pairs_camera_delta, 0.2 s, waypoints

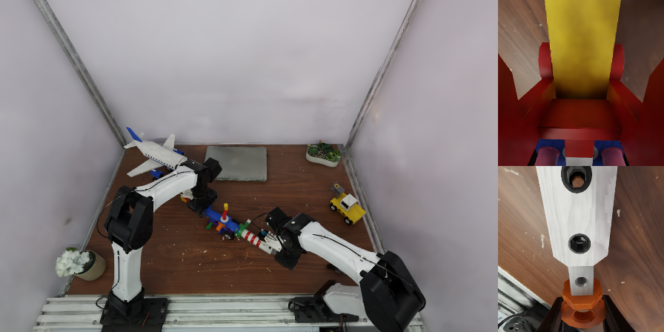R 131 323 816, -1 65 76, 55 -64 54, 36. L -174 174 933, -2 63 77, 52 -65 55, 52. Camera 896, 1 -63 -78

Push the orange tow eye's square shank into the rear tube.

R: position x=-4 y=+0 z=+4 rotation rx=+0.8 ry=-0.9 rz=+0.8 grip=-6 | L: position x=-1 y=-1 z=+0 rotation rx=-0.2 ry=+0.0 rz=-0.2 grip=-14
